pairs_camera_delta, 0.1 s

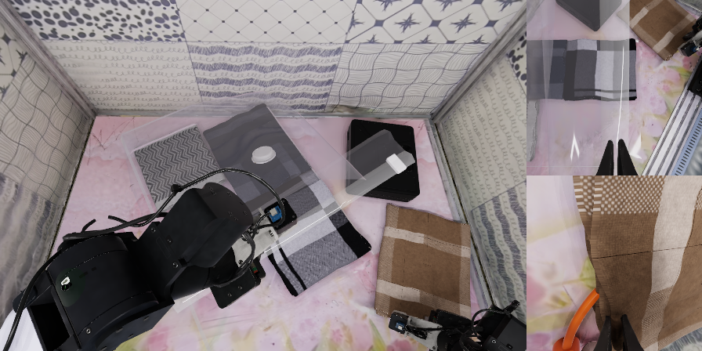R 381 339 654, 10 12 99, 27 -96 9, 9. L -12 118 439, 48 12 87, 50 78 -39, 3. Camera 766, 0 -44 -90

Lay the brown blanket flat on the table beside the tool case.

R: position x=+2 y=-3 z=+0 rotation rx=+0.8 ry=+0.4 rz=-0.2 grip=-9 | L: position x=+0 y=+0 z=+0 rotation rx=-0.1 ry=+0.0 rz=+0.0 grip=-3
